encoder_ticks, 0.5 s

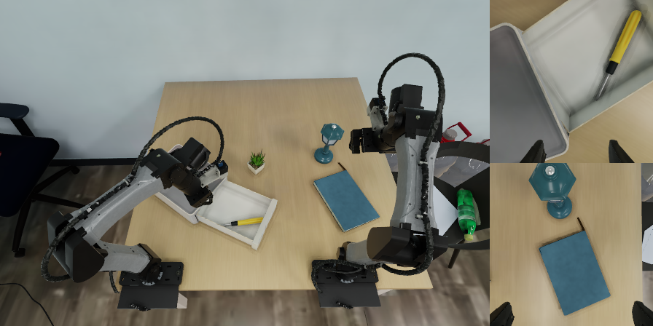R joints -12 78 98 -83 -6 -11, 282 -357 303, 46 0 -89, 0 -100 0, 93. L joints -40 75 69 -68 6 17, 194 127 179, 15 -26 -96, -85 -53 1, 51. Camera -195 -15 930, 56 2 -83, -1 -100 -3
1907,2938,3164,1103,1985,1918,93,1597,2898,2833,1271,2114,2245,51

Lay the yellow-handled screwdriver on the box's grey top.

1907,2938,3164,1103,1985,1918,93,1471,3007,2828,1357,2116,2304,50
